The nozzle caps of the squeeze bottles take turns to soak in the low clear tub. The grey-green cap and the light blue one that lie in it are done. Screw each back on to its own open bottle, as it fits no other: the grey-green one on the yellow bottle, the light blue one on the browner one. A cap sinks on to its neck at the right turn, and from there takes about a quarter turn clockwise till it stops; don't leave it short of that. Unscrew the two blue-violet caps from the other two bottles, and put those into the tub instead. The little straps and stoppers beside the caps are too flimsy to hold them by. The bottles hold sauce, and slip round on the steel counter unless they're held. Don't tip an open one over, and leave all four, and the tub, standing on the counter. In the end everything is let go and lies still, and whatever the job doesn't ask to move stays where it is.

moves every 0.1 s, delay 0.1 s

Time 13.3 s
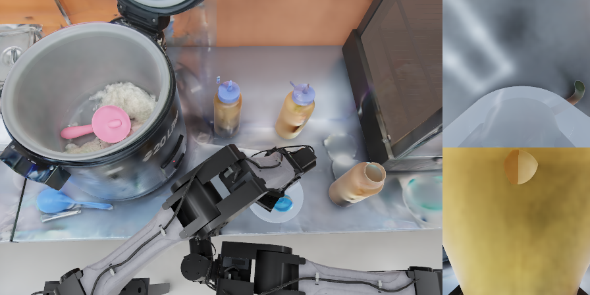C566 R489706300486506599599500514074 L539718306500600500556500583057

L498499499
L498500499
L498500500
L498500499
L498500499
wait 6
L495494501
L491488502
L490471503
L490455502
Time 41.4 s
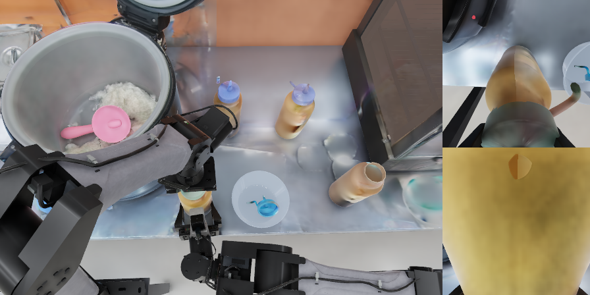C566 R489706301486506599599500514073 L489672300499600500600501508056

L500516499499528501490
L499516499499535501490
L499516499499539501490
L500516499499541501490
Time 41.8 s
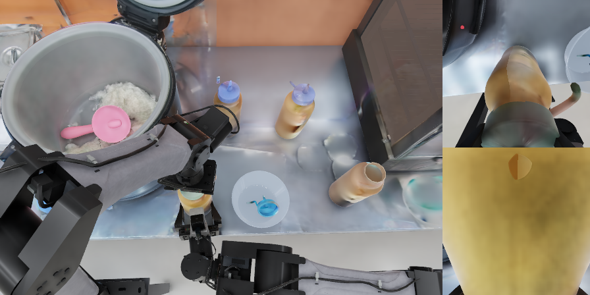C566 R489706301486506599599500514073 L489672300500600500599500486056

L500516499499542501490
L500516499499542501490
L500516499499542501490
L500516499499542501490
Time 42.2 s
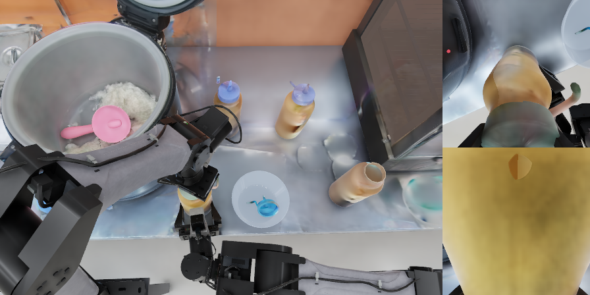C566 R489706301486506599599500514073 L489672300500600500587500451056

L500515499499542501490
L500515499499542501490
L500515499499543502490
L500515499499543502490
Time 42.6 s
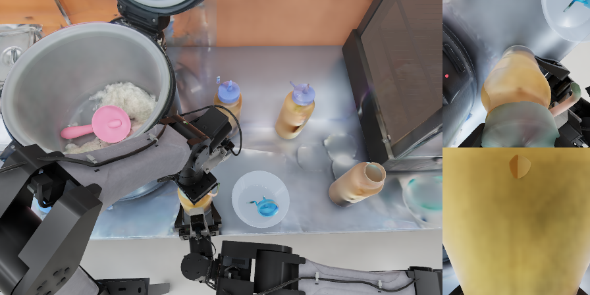C566 R489706301486506599599500514073 L489672300500600500564500423056

L500515500499542502490
L500515499499542502490
L500514500499541502490
L500512500499541501490
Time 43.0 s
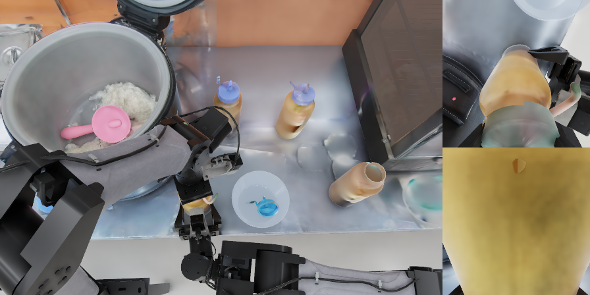C566 R489706301486506599599500514073 L489673300500600500530500404056

L501511500499541501490
L500510500499541501490
L500510499499541502490
L500510499499541502490
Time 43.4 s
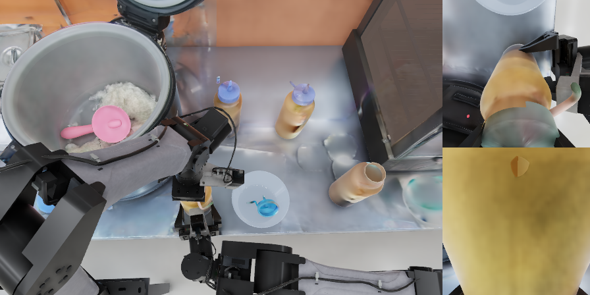C566 R489706301485506599599500515073 L489673300500600501492501400056

L500510499498541502490
L500510499498541502490
L500510499499541502490
L501510500499541501490
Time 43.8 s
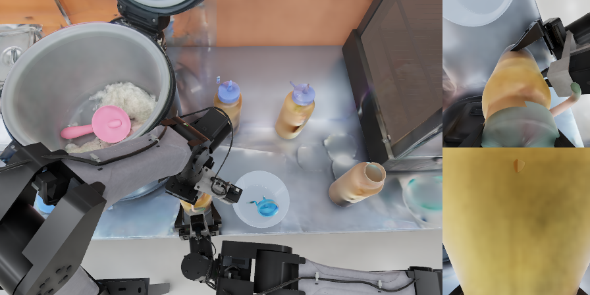C566 R489706301485506599599500515073 L489673300500600501456501410056

L501510499499541502490
L501510499499541502490
L501510499499541502490
L500510499499531502490
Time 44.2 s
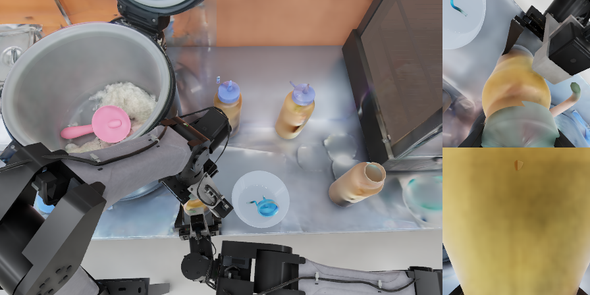C566 R489706301485506599599500515073 L489673300500600501427501432056

L500510499498520501490
L500510499498512501490
L501510499498508501490
L501510499498505501490
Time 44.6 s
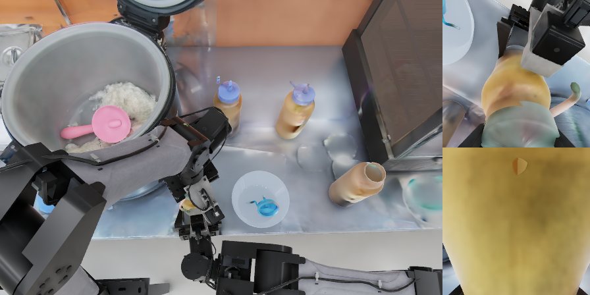C566 R489706301485506599599500515073 L489673300500600501416501446056

L500510499498504501490
L501509499498503501490
L500510499498503501490
L500504499498503501490
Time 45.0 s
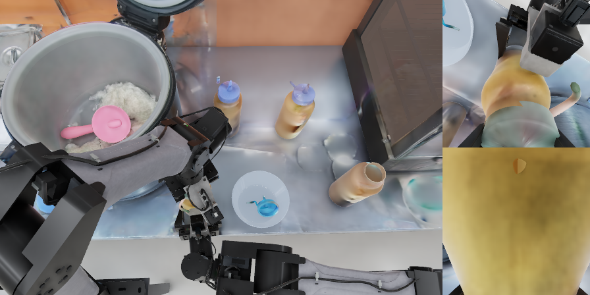C566 R489706301485506599599500515073 L489673300500600501415501448056

L501498499498503501490
L501499499498503501517
L501499499498503501517
L500499499498502501515
hold
